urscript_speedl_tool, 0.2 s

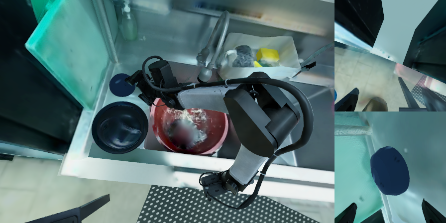R -66 558 331, -71 60 37, 53 80 -28, 91. L -532 302 50, -14 87 48, 96 0 27, 92. Camera 939, 12 92 38, 99 -12 0

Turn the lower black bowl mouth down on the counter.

speedl(in_tool([0.007, -0.060, -0.085, 0.06, 0.04, -0.01]), a=5) # right
rq_move(1) # right
speedl(in_tool([0.000, 0.000, 0.000, 0.00, 0.00, 0.00]), a=5) # left
rq_move(0) # left
